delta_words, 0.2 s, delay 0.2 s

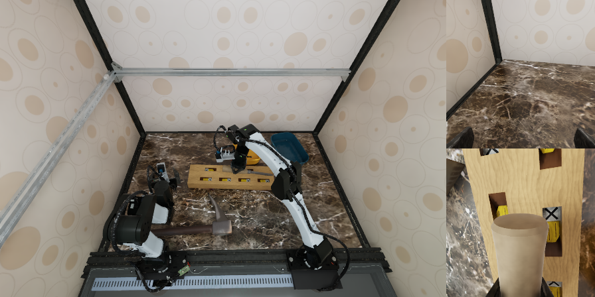R 70 771 505, -17 98 -11, 13 14 98, 32. L -277 757 483, -30 15 94, 96 6 29, 91. Camera 886, 1 77 64, 100 -1 0

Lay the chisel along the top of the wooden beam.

R left 14 down 25 away 3 tipright 2 close 32 L right 38 down 4 near 39 tipnear 12 cw 14 tipleft 7 close 11
